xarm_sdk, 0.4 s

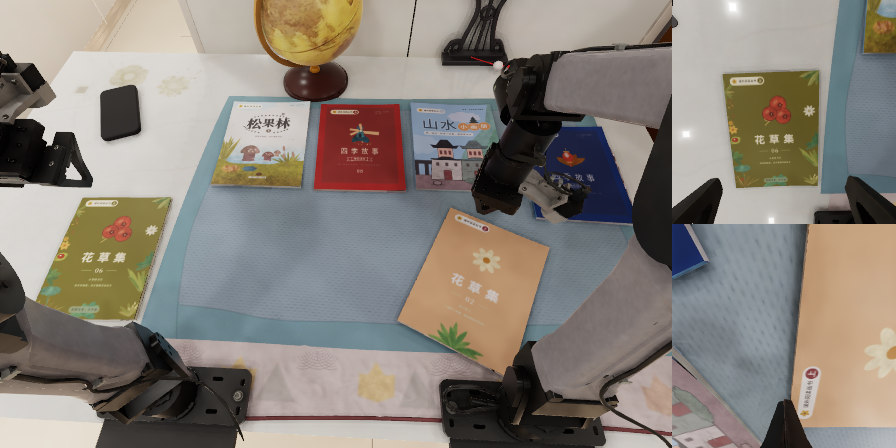R 303 -224 31, -2 2 -100, -92 39 2, 0. L 233 397 176, 24 -1 -97, 0 -100 1, 92. Camera -45 -5 545, 51 5 -86, 5 -100 -2
right.set_servo_cartesian([303.1, -223.7, 30.9, 178.8, 0.6, -113.2])
right.set_gripper_position(0)
left.set_servo_cartesian([232.9, 396.7, 175.5, 179.2, -14.1, 0.3])
left.set_gripper_position(847)

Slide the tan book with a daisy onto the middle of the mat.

right.set_servo_cartesian([238.1, -272.1, 73.0, 185.0, 1.5, -115.4])
right.set_gripper_position(466)
left.set_servo_cartesian([232.9, 396.6, 175.6, 179.1, -14.2, 0.3])
left.set_gripper_position(850)
